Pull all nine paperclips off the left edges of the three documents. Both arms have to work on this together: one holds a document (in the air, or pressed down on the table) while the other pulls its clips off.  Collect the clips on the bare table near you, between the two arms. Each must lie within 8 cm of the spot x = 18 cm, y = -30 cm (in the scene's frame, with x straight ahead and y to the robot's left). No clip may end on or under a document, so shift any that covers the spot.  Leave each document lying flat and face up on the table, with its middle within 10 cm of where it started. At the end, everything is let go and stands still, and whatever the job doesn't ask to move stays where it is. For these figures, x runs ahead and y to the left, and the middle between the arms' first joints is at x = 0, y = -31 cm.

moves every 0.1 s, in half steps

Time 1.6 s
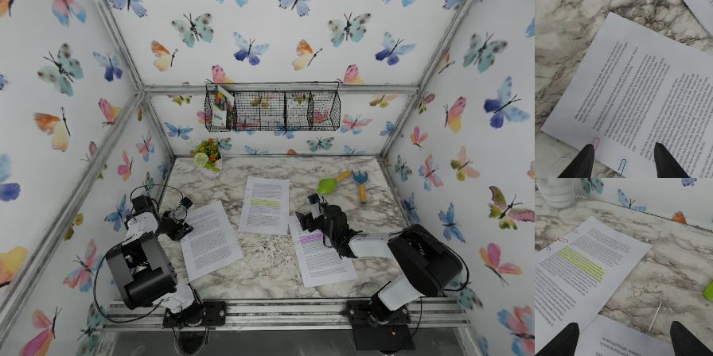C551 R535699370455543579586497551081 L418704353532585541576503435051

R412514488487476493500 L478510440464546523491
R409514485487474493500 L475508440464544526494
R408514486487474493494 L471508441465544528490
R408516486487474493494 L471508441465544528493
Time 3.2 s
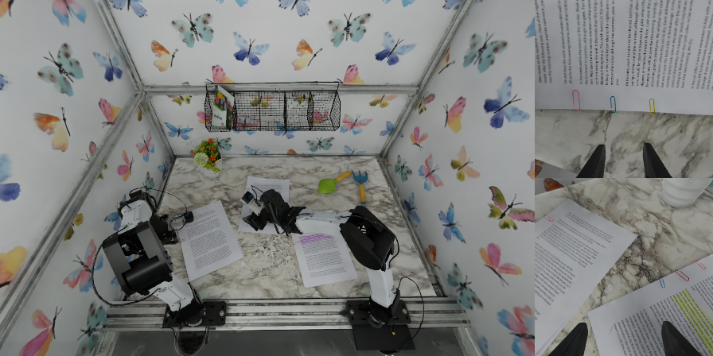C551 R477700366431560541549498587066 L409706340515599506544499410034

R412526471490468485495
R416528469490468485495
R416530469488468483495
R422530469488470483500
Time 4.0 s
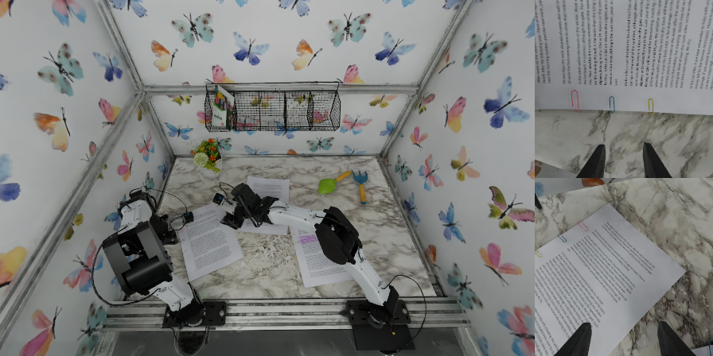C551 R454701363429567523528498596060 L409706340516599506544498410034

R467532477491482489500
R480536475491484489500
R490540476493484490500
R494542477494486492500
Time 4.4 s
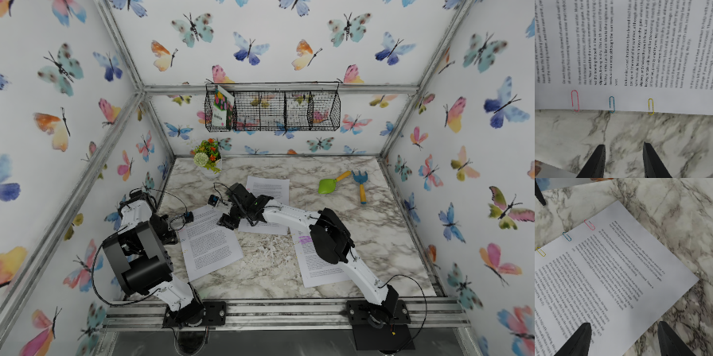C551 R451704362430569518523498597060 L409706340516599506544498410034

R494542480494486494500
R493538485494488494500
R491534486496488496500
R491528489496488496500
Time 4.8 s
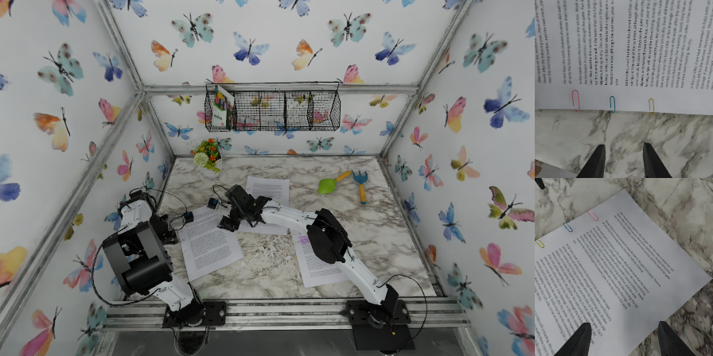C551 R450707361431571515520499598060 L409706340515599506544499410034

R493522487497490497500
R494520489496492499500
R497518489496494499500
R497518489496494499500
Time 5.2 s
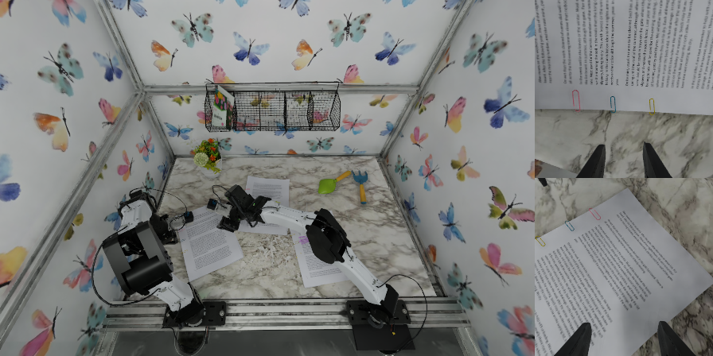C551 R450708361431571514518499598060 L409706340515599506544499410034

R498518490496496499500
R498518490496496499500
R497518492
R498516493
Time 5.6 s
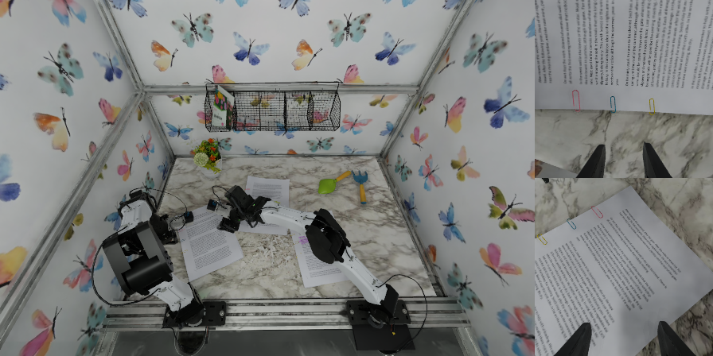C551 R450709360431571512517500599060 L409706340515599506544499410034

R499510496
hold
R499494499
R499494499
R499494499
R499494499
R499494499
R499494499
R500494500
R499494501
R500496503
R500496503
R500496503
hold
R500496503
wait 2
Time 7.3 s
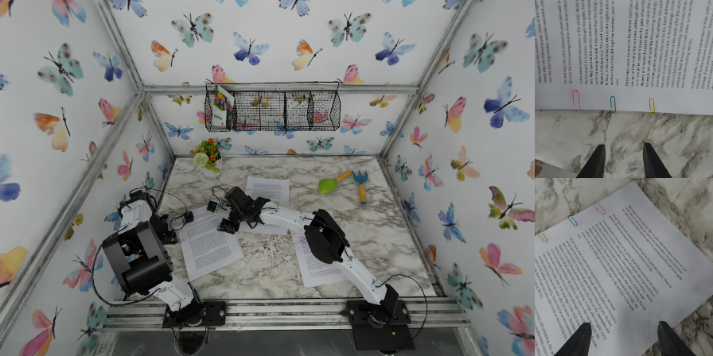C551 R450710360431572511516501599060 L409706340515599506544499410034

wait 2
R501522501 L513516490503492491500
R501548501 L525532477507486484500
R501560501 L539546465512480476500
R503572500 L543544467518478473500
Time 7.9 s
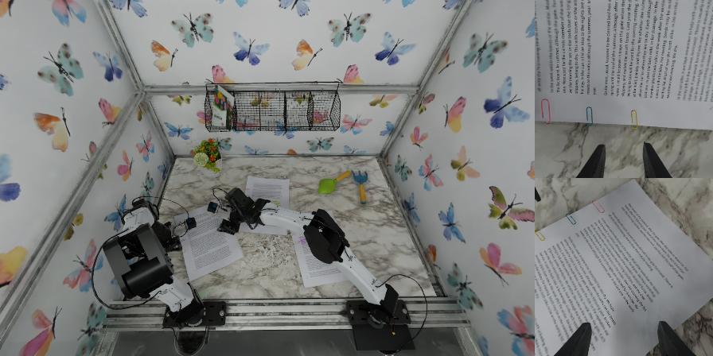C551 R450713360431571511516500599060 L413712335522597506548495412034

R501562501 L527524490519482480500
R503560500 L516516507518488487500
R507558498 L509514514517490491500
R510564496 L507520510513492493500
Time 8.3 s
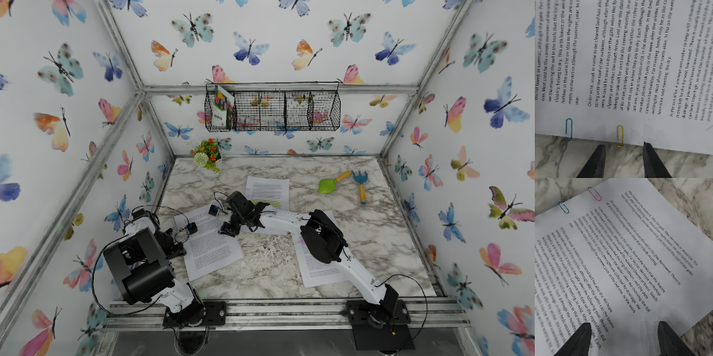C551 R450718360431571511516500599060 L416716333527595513552496415034

R513568496 L506522506508494494500
R508556497 L502514510508494497500
R507550498 L500516508507496496500
R513560496 L503518506504496496500
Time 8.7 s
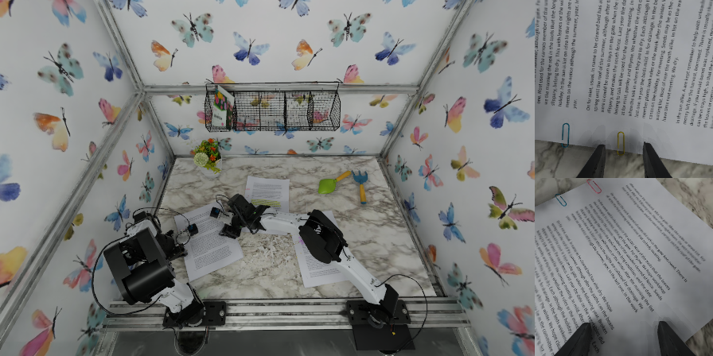C551 R450720360429569512516500599060 L416718333526595516553499415034

R517566494498500493500 L504518504503496494500
R518566493497500492500 L504516501501496493500
R522572491497502489500 L504516501501496493500
R525578491496502487500 L506516500501496493500
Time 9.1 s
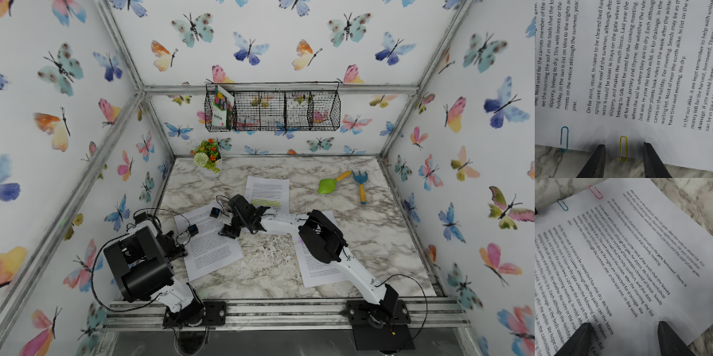C551 R449720360427567512515499599060 L416720334526595516553500415034

R527584490496502487500 L506518500501496493500
R530590490494502486500 L506518500501496493500
R532590489494502483500 L506514500501496493500
R534590488493502482500 L506512500501496493500
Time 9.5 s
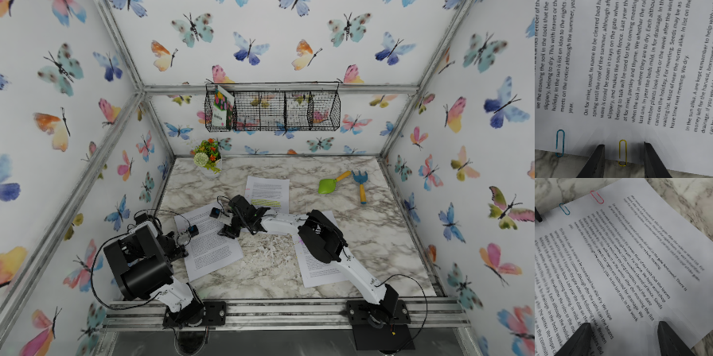C551 R448720360425565512515498599060 L416721334526595516553500415034

R534590488491504480500 L506512500501496493500
R534590488491504480500 L506512500500496494500
R534590488491504480500 L506512500500496494500
R535590489491504480500 L506512500500496494500
R535590489491504480500 L507512498500498494500
R534590488491504480500 L507512498500498494500
R534590488491504480500 L508512497500498494500
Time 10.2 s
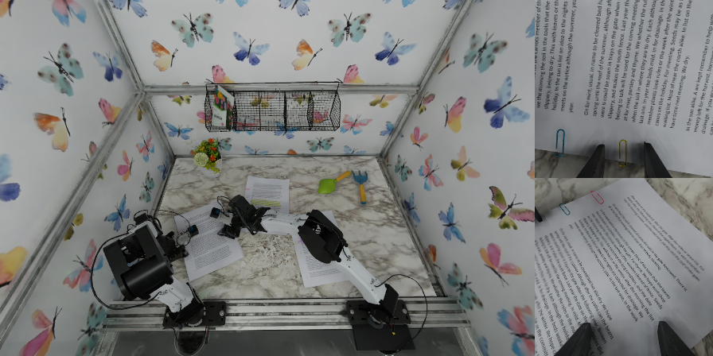C551 R448720360425565512515498599060 L416721334527595516554499416034

R535590489491504480500 L504506501498498493480
R535590489491504480500 L503500506498500493480
R535590489491504480500 L497500511500500494481
R535590489491504480500 L497500511501500499491
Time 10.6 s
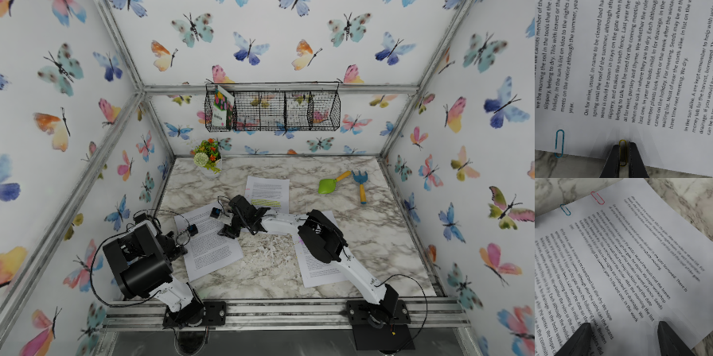C551 R448720360424564512514498599060 L416721334529595515555497416008

R534586488493504479500 L499502507
R534588488493504479500 L500502506
R534588488493504479500 L497496503
R534588488493504479500 L496490501
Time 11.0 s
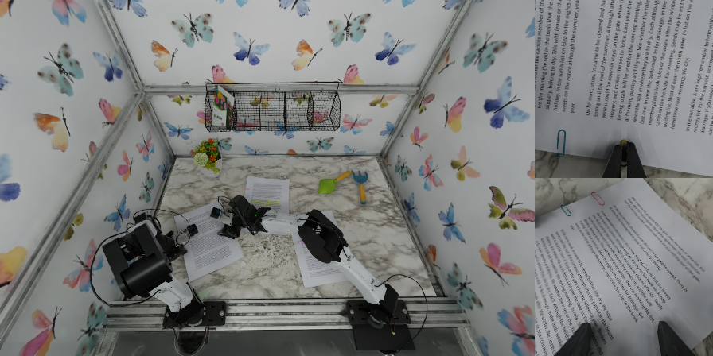C551 R448720360424564512514498599060 L416721334529595515555497416007

R535588487491504478500 L486486495
R535588487491504478500 L476482485
R535588487491504478500 L466478478
R535588487491504478500 L466476475
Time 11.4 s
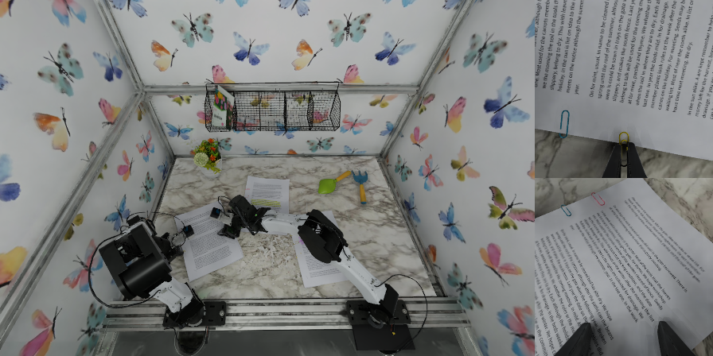C551 R448720360424564512514498599060 L412720332528594517557498418007

R535588487491504478500 L474476478
R535588487491504478500 L487482482499506499500
R535586487491504478500 L485470480499506499500
R535588487491504478500 L480460478
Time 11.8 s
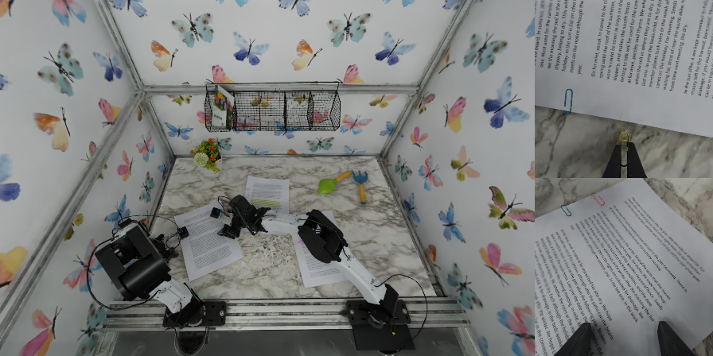C551 R448720360424564512514498599060 L408718330529594517556498417007

R535588487491504478500 L483464481
R535588487491504478500 L493472485
R535588487491504478500 L503482489
R535588487491504478500 L503484491
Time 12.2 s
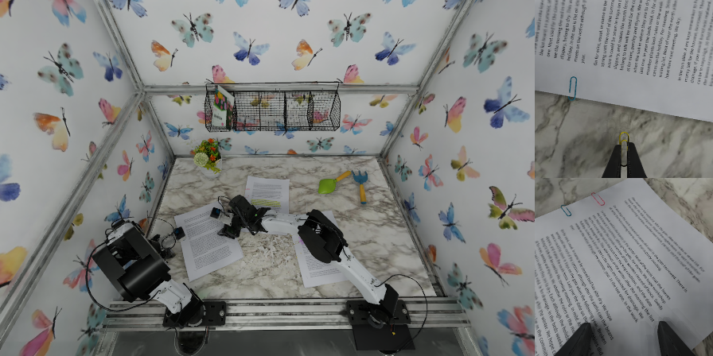C551 R448720360424564512514498599060 L407716328530594517555497417007

R535588487491504478500 L500484494
R535588487491504478500 L500484494
R535588487491504478500 L499486496
R535588487491504478500 L497492497
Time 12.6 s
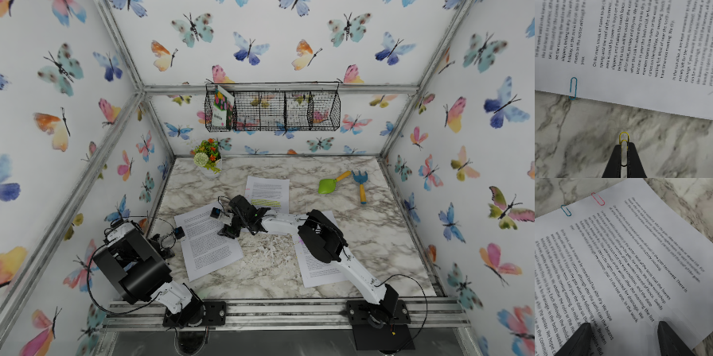C551 R448720360424564512514498599060 L407714328530594516555497416007

R535588487491504478500 L497498497
R535588487491504478500
R535588487491504478500
R535588487491504478500
R535588487491504478500
R535588487491504478500 L524502498503496497500
R535588487491504478500 L548500496504494496500
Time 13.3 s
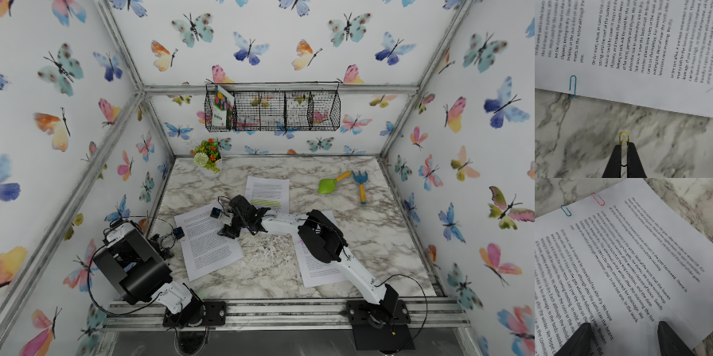C551 R448720360424564512514498599060 L408714327529594516555497416007

R535588487491504478500 L575502492505490491500
R535588487491504478500 L592502494508486489500
R535588487491504478500 L596502498510484487500
R535588487491504478500 L595502500511480486500
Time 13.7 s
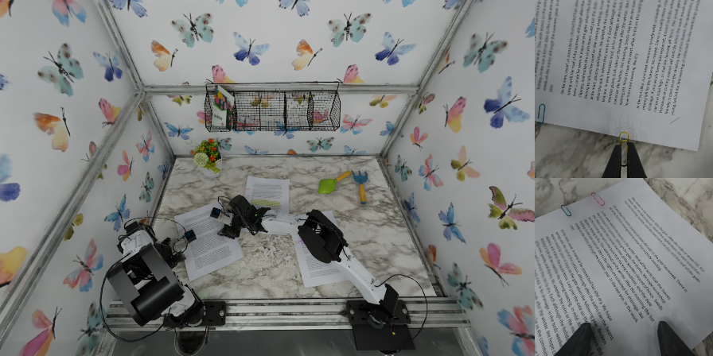C551 R448720360424564512514498599060 L420713324530593519557498418007

R535588487491504478500 L593502504510480484500
R535588487491504478500 L593502504511478483500
R535588487491504478500 L593502504511478483500
R535588487491504478500 L593502501511476483500
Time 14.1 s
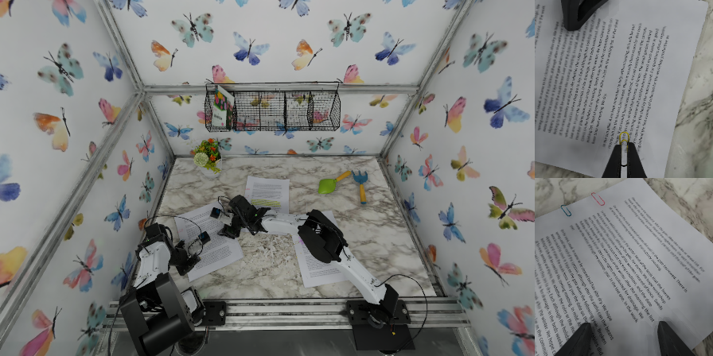C551 R448720360424564512514498599060 L435713323532591525561501421007

R535588487491504478500 L592502503510474481500
R535588487491504478500 L592502503508474480500
R535588487491504478500 L589502503507472481500
R535588487491504478500 L588502504507470481500
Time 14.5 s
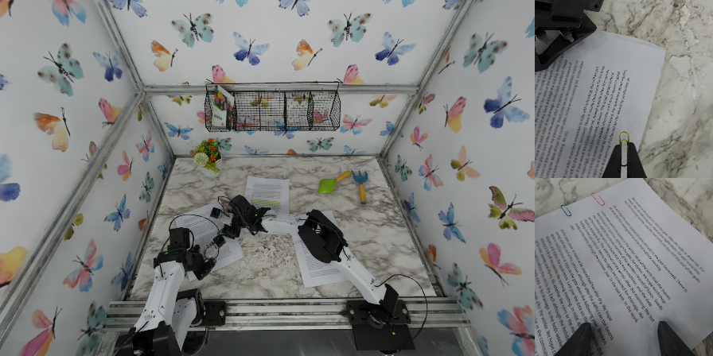C551 R448720360424564512514498599060 L450713320536588531564501423007

R535588487491504478500 L584502506507468484500
R535588487491504478500 L578504508505464486500
R535588487491504478500 L575504511505462486500
R535588487491504478500 L572502517508458486500
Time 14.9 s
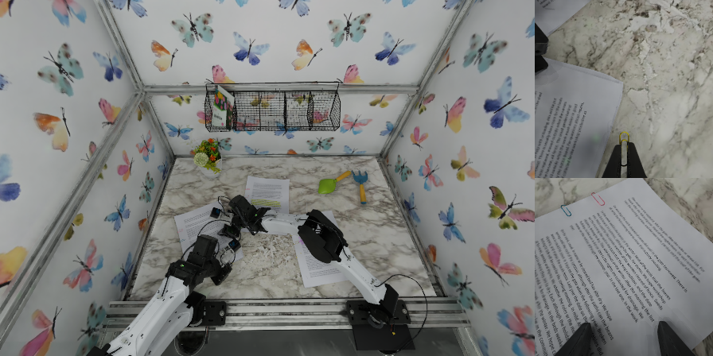C551 R448720360424564512514498599060 L465713317539586534566500425007

R535588487491504478500 L574496524514456486500
R535588487491504478500 L577492527517456486500
R535588487491504478500 L580492530518456484500
R535588487491504478500 L581490531519456483500
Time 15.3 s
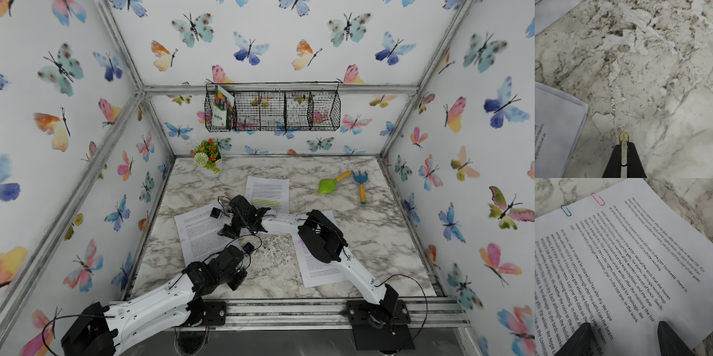C551 R448720360424564512514498599060 L477716314535586538571501430007

R535588487491504478500 L590482534522458477500
R535588487491504478500 L600470535525460474500
R535588487491504478500 L608460535526464470500
R535588487491504478500 L612460530526466470500
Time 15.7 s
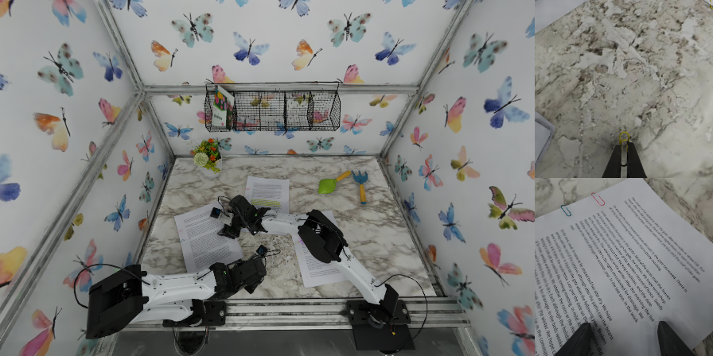C551 R448720360424564512514498599060 L489717314530584546578506438007

R535588487491504478500 L608462526525468468500
R535588487491504478500 L599468521522470471500
R535588487491504478500 L577472518519474474500
R535588487491504478500 L561484517517478477500
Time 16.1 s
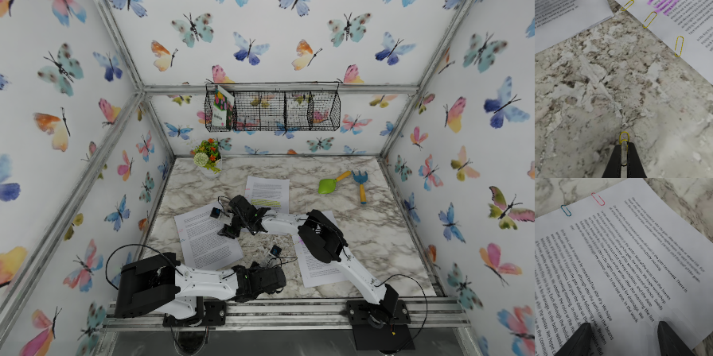C551 R448720360424564512514498599060 L502715315531578554584505445007

R535588487491504478500 L548496513514482480500
R535588487491504478500 L544504512512484484500
R535588487491504478500 L537498511511488486500
R535588487491504478500 L531496511510490484500
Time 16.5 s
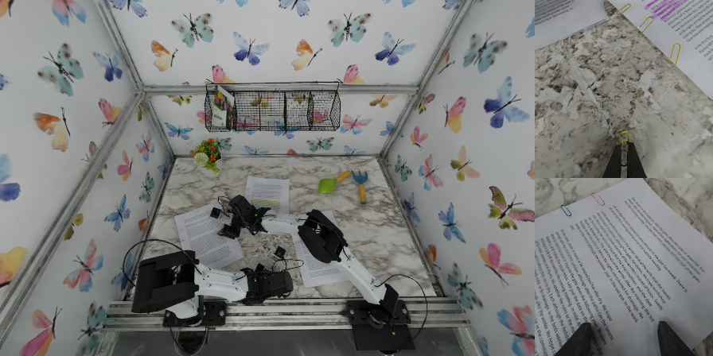C551 R448720360424564512514498599060 L505718315529576558586505449007

R535588487491504478500 L523496511510492484500
R535588487491504478500 L519504510508494486500
R535588487491504478500 L516510507508496489500
R535588487491504478500 L511514505507496490500
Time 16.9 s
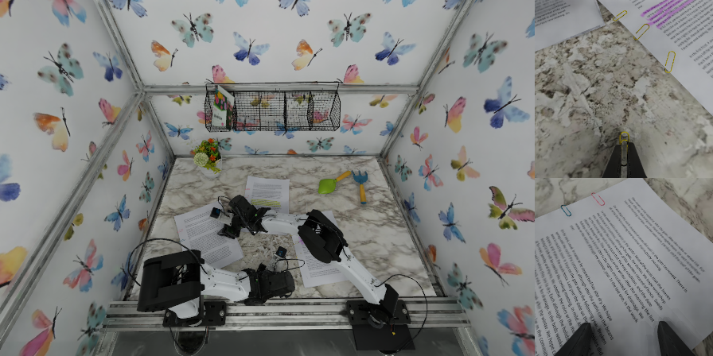C551 R448720360424564512514498599060 L508719316531575559587503450007

R535588487491504478500 L506512506507496493500
R535588487491504478500 L503506506507496493500
R535588487491504478500 L503502506507496493500
R535588487491504478500 L501500504507496493518
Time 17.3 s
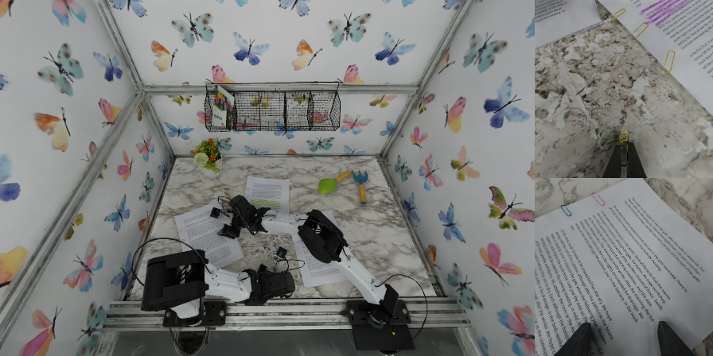C551 R448720360424564512514498599060 L508720316532574559587502450009

R535588487491504478500 L499498504506496494518
R535588487491504478500 L499498504506496494512
R535588487491504478500 L500498503504496496500
R535588487491504478500 L503496503506496494500
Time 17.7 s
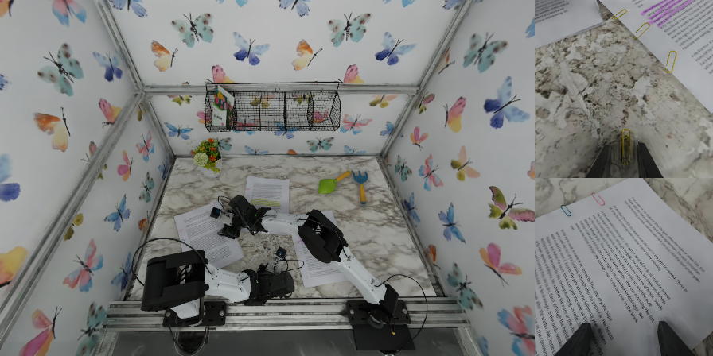C551 R448720360424564512514498599060 L508720316532574559587502451024

R535588487491504478500 L503498503504496496500
R535588487491504478500 L503498503504496496500
R535588487491504478500
R535588487491504478500
